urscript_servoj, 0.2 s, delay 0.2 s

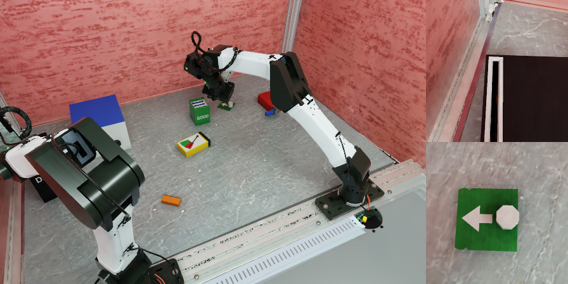R joints 27 145 137 -70 34 73, 516 -152 82, 39 -43 -81, -76 -65 -3, 33. L joints 34 80 50 -3 19 12, 374 488 185, 84 17 -51, 20 -98 0, 24. Camera -322 261 701, 68 -30 -67, -41 -91 -1
servoj([0.4667, 2.5365, 2.3891, -1.2268, 0.5967, 1.2824]) # right
rq_move(165) # right
servoj([0.5875, 1.3904, 0.8760, -0.0549, 0.3249, 0.2043]) # left
rq_move(190) # left

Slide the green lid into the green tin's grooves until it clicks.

servoj([0.4593, 2.5662, 2.3969, -1.2061, 0.6408, 1.2598]) # right
rq_move(163) # right
servoj([0.5875, 1.3912, 0.8805, -0.0492, 0.3249, 0.2043]) # left
rq_move(187) # left
